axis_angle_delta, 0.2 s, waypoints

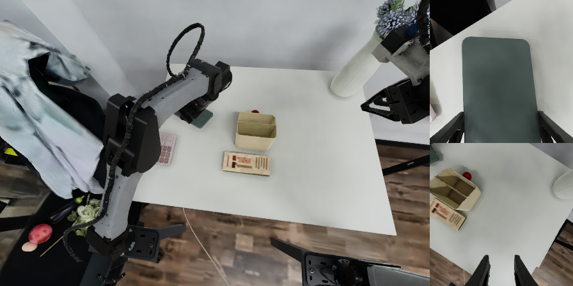R 351 -264 284, 38 24 -89, 54 -84 0, 29. L 456 188 41, 18 51 -84, 87 -48 -10, 82. Camera 97 12 614, 38 10 -92, 12 -99 -6

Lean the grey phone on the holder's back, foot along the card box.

right position: 2.3 4.0 0.3; rotation: 0.96 -0.04 0.27 9.5; gripper: 3.5
left position: 0.6 -3.2 5.5; rotation: -0.24 -0.53 -0.81 15.3; gripper: 4.1
